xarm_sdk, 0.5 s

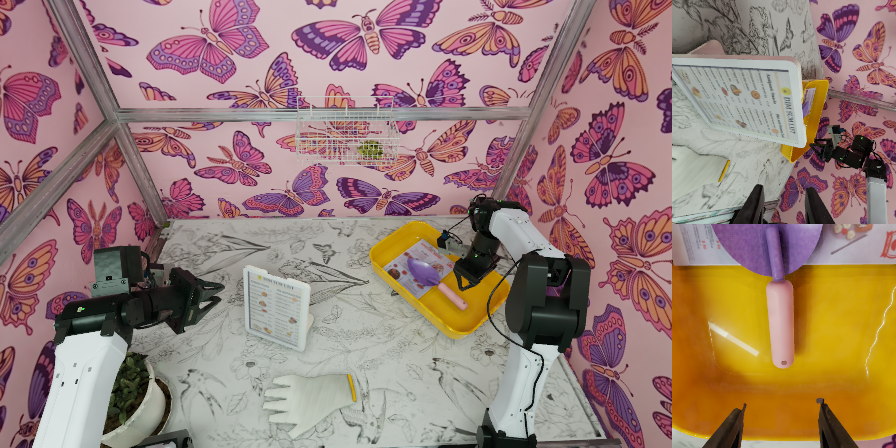R 379 -354 112, -2 -1 -100, 61 -79 -1, 44. L 258 233 274, 56 -59 -58, 48 -34 81, 24. Camera -130 25 852, 70 -4 -71, -4 -100 2
right.set_servo_cartesian([379.3, -354.4, 111.5, -179.6, 1.3, 37.6])
right.set_gripper_position(408)
left.set_servo_cartesian([257.6, 232.7, 273.7, 125.6, 5.0, 47.3])
left.set_gripper_position(228)

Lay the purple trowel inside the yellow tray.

right.set_servo_cartesian([380.0, -354.4, 120.2, -180.1, 0.5, 37.7])
right.set_gripper_position(420)
left.set_gripper_position(235)
